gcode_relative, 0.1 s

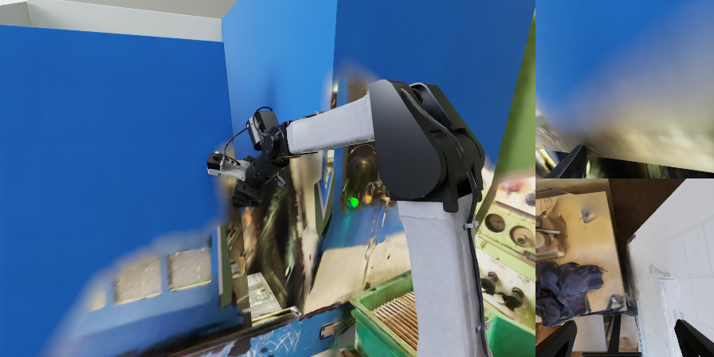R 271 -353 327, 48 -1 -88, 0 -100 2, 92. L -178 816 225, -31 71 -63, 37 70 61, 70. Camera -262 179 450, 23 93 -28, 97 -24 0

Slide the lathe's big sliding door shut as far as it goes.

T2 G91 G1 X0.7 Y-0.9 Z0.2 A-0.2 B0.2 C0.3 S70.0
